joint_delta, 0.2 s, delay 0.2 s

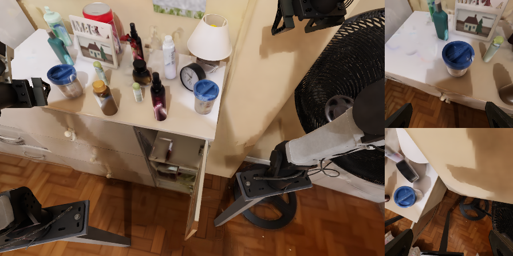R joints -12 78 98 -85 -6 -12, 275 -350 659, 44 1 -90, 2 -100 0, 92. L joints 8 60 31 -8 10 10, 326 329 502, 82 -5 -57, -9 -99 -5, 92. Camera -122 -2 899, 53 -17 -83, -20 -98 7

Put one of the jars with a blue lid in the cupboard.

L465690414819505464500
